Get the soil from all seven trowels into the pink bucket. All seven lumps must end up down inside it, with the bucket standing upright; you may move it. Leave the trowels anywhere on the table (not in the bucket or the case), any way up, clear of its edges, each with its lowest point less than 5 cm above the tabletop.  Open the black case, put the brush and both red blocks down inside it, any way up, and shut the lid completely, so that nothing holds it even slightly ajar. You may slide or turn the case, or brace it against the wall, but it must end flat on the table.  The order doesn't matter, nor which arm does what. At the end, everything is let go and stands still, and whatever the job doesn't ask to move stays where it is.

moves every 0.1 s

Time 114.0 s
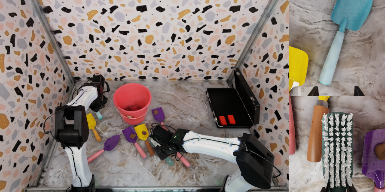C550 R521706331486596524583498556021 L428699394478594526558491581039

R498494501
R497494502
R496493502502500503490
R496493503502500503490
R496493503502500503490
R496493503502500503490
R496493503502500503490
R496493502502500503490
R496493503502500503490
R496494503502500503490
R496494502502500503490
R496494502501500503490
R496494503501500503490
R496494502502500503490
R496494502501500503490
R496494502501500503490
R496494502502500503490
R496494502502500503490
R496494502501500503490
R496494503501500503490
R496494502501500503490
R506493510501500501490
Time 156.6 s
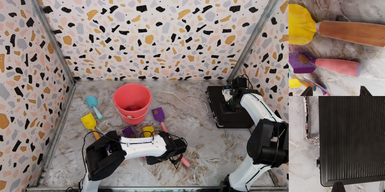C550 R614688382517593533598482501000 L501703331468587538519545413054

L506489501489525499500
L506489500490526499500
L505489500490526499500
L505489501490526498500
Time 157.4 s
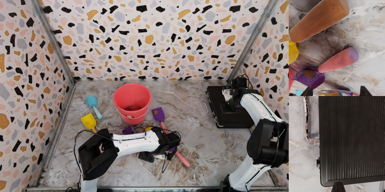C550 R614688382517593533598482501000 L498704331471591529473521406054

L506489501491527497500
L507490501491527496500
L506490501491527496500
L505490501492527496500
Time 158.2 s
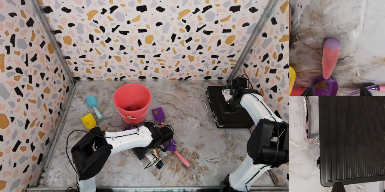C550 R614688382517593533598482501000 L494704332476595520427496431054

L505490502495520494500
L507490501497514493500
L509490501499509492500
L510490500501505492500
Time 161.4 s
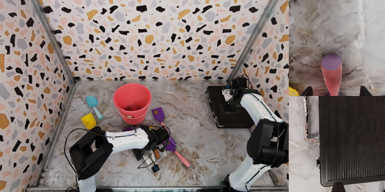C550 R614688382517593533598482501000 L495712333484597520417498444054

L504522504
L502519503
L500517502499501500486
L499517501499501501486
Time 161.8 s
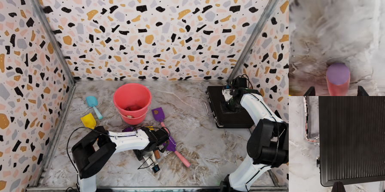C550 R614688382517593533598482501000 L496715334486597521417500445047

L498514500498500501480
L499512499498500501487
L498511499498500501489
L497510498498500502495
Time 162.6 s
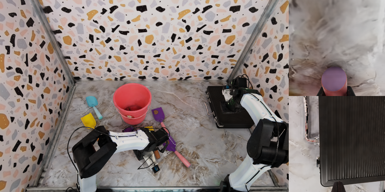C550 R614688382517593533598482501000 L497716334487597521416501445021

L497509498498500502494
L497509498498500502494
L497496492498500502480
L496483485
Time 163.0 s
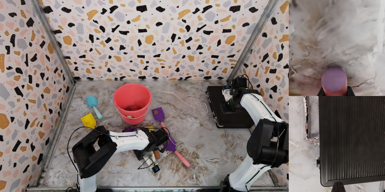C550 R614688382517593533598482501000 L496716334487597521416501445020

L496470479
L495457475
L499460483
L501469492502497498490
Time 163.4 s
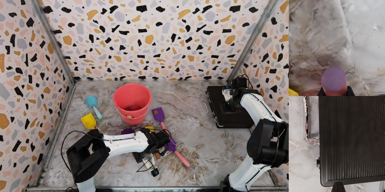C550 R614688382517593533598482501000 L495709328485597519415497447020

L499482496501497499490
L499488497
L502488499
L503488500502498498490
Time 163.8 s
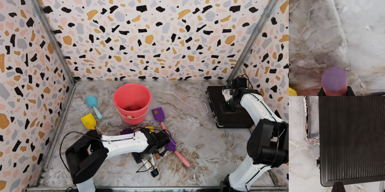C550 R614688382517593533598482501000 L495709327484597518416496446020

L503488500502498498490
L503488500502499498490
L504488500502499498490
L504488501502499498490
L503488501502499498490
L504488501502499498490
L504488500502499498490
L504488500502499498490
L504488501502499498490
L504488501502499498490
L504488501502499498490
L504488501502499498490
L504488501502499498490
L503489501502499498490
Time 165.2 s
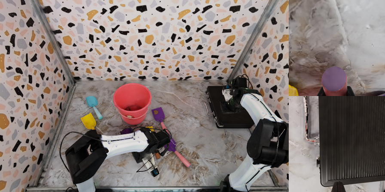C550 R614688382517593533598482501000 L495708327484597518416496446020

L502492500502499498490
L500494500
L500496500
L500497500
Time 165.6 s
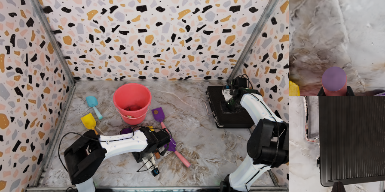C550 R614688382517593533598482501000 L495706327485597518416497445020

L500497500
L498485498502496500490
L495474496503492502490
L497461497505489501490
L498455499507488500490
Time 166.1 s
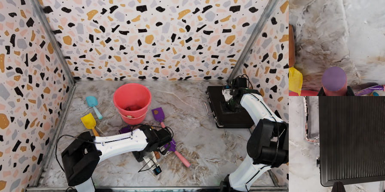C550 R614688382517593533598482501000 L496698327485597520420500440020

L499452501508488499490
L501451503508488498490
L504451508507490496490
L507451513507491494490
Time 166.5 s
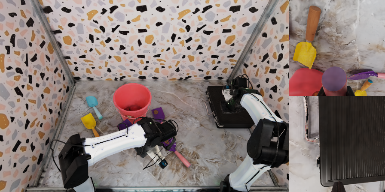C550 R614688382517593533598482501000 L499684328488596526426509433020

L509453520505493492490
L512455525504495491490
L512462535501496489490
L513470540499497489490
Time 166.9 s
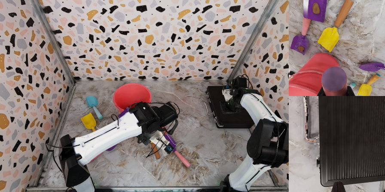C550 R614688382517593533598482501000 L504664337501594533435526428020

L512483542496499490490
L513489542495501490490
L512494535494502491490
L512497537494502489490
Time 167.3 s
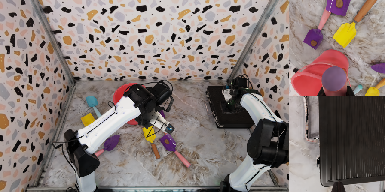C550 R614688382517593533598482501000 L505657350511595530442531425020

L512499539493501487490
L511501537494501487490
L510503540493499485490
L509506541493499483490
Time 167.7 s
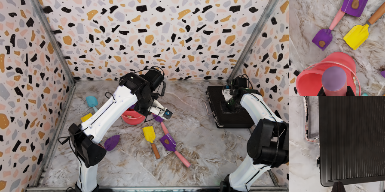C550 R614688382517593533598482501000 L506655361522594525450533420020

L509506538494499483490
L506509540492497481490
L507510543492496479490
L509508536494498482490
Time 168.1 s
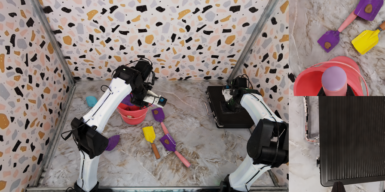C550 R614688382517593533598482501000 L503656371533592520460532414020

L506512535493497481490
L505514533490496479490
L503516536488494476490
L499520538486492476490
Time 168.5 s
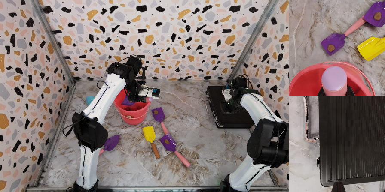C550 R614688382517593533598482501000 L500661381547587512474527407020

L501520534485493475490
L504517529485494475490
L508510521490497479490
L508507520491497479490
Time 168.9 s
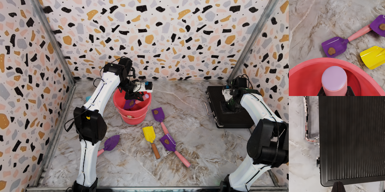C550 R614688382517593533598482501000 L497667387559580505485517403020

L508505518491498478490
L507507517492498480490
L505509518491498479490
L505507517492498478490
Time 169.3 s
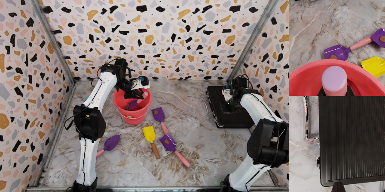C550 R614688382517593533598482501000 L497667391572569501492510401020

L506507514492499480490
L504511511492499483490
L503513509491499485490
L502515507491499487490
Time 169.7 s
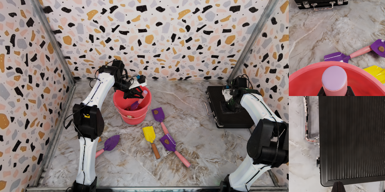C550 R614688382517593533598482501000 L497667392580560499496504400020

L501514507492499488490
L501513507494500490490
L502511506496501492490
L503510506497501493490
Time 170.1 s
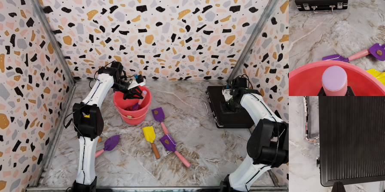C550 R614688382517593533598482501000 L496669393583556497497499400020

L502509506498501494490
L502509506498501494490
L502509506498501495490
L502509506498501495490
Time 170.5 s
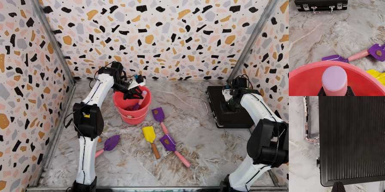C550 R614688382517593533598482501000 L497669393583556497497499400020

L502508506499500495490
L502507506499500495490
L501506506499501495490
L501506505499501495490
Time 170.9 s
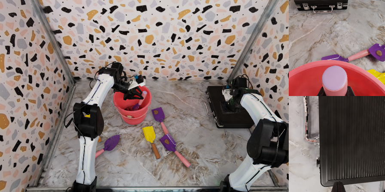C550 R614688382517593533598482501000 L497670393583556497497498400020

L501505505499501495490
L502506506499501495490
L502506506499501495490
L502505506500501495490
L501506506500501495490
L501506506500501495490
L502506506499501495490
L502506505499501495490
L501506506499501495490
L501506506500501495490
L502506506500501495490
L502506506499501495490
L501506505499501495490
L502506505499501495490
L502504504504501499490
L503501502509501504490
L504496496513502510490
L504487492518503513490
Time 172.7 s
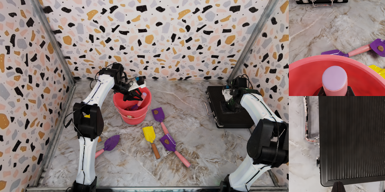C550 R614688382517593533598482501000 L496672392579562498497500400020

L507476487521505515490
L507474485522506516490
L505478485522507518490
L503484484520507520490
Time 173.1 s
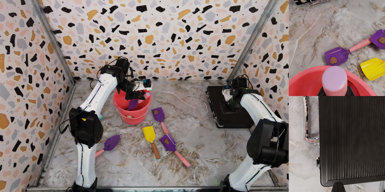C550 R614688382517593533598482501000 L499662385568573507489520403020

L502488482519507521490
L502487481518506521490
L501486480519506521490
L500485479519506522490
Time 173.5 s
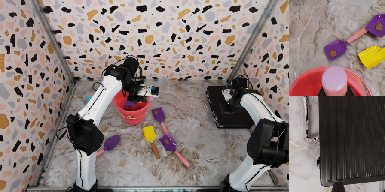C550 R614688382517593533598482501000 L502657378554583515478530407020

L500488477518506523490
L500490475517505523490
L499495471515504522490
L499499468514503522490
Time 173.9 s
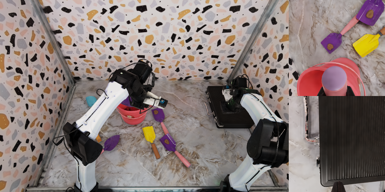C550 R614688382517593533598482501000 L504653365534591525461538416020

L497500481511501515490
L497504482509499513490
L498509479507498512490
L498510481506498511490
